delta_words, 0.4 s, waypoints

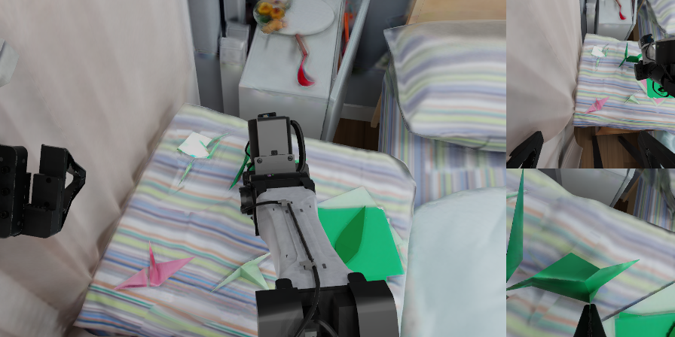R 47 640 394, 11 81 58, 98 -17 5, 2. L -204 326 214, 11 78 62, 98 0 -18, 93. Camera 701, 0 83 55, 100 0 0

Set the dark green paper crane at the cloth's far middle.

R right 19 down 24 away 21 tipnear 1 ccw 2 close 2 L right 0 tipaway 0 open 1
